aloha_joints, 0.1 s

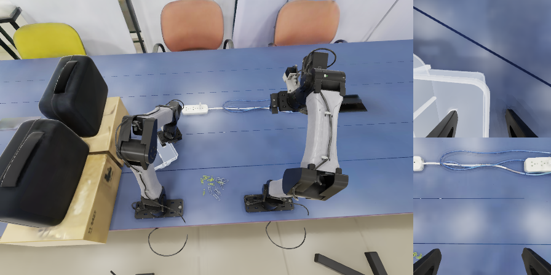R joints -14 76 98 -84 -7 -12, 271 -275 300, 47 1 -88, 0 -100 -2, 92. L joints -12 104 65 -52 -12 -40, 311 205 23, 4 22 -97, 47 -86 -18, 56. Camera -182 19 835, 54 0 -84, -5 -100 -3
[-0.212, 1.807, 1.142, -0.904, -0.209, -0.703, 0.61, -0.242, 1.324, 1.711, -1.473, -0.114, -0.207, 1.00]

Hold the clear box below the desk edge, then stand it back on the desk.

[-0.212, 1.807, 1.142, -0.905, -0.210, -0.703, 0.61, -0.242, 1.324, 1.711, -1.473, -0.114, -0.207, 1.00]
